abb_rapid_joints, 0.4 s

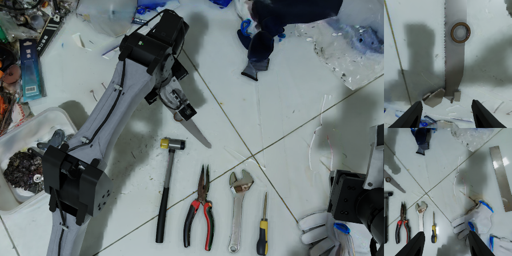R joints -15 76 99 -83 -6 -12, 276 -281 306, 49 -1 -87, -3 -100 -1, 57. L joints -18 139 133 -75 -2 116, 485 75 78, 16 -1 -99, -70 70 -12, 65. Camera 188 -31 887, 24 3 -97, 12 -99 0
T_ROB_R: MoveAbsJ [-14.9,76.3,98.6,-83.3,-6.2,-11.7], vmax, fine, tool0;
T_ROB_R: g_MoveTo 56.5;
T_ROB_L: MoveAbsJ [-18.5,138.9,133.2,-74.6,-1.7,115.8], vmax, fine, tool0;
T_ROB_L: g_MoveTo 64.9;

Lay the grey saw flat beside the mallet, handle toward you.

T_ROB_R: g_MoveTo 56.6;
T_ROB_L: MoveAbsJ [-19.5,147.8,141.3,-81.7,-2.2,116.2], vmax, fine, tool0;
T_ROB_L: g_MoveTo 64.2;
